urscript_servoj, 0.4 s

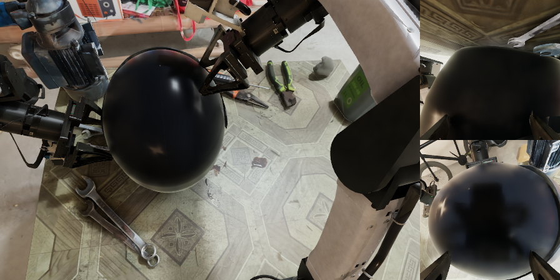R joints 4 115 122 -95 -46 -69, 365 -83 251, -3 73 -69, 95 -18 -24, 88. L joints 5 120 85 -73 59 -79, 351 114 100, -8 -86 -50, 99 -2 -13, 88. Camera 57 -2 552, 50 -18 -85, -18 -98 10
servoj([0.0708, 2.0133, 2.1254, -1.6618, -0.8052, -1.1984]) # right
rq_move(10) # right
servoj([0.0871, 2.0973, 1.4884, -1.2667, 1.0341, -1.3707]) # left
rq_move(9) # left

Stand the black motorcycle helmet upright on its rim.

servoj([0.0096, 1.9567, 2.0816, -1.6616, -0.8796, -1.2745]) # right
servoj([0.0676, 2.0445, 1.4689, -1.2214, 1.0382, -1.4305]) # left
rq_move(10) # left
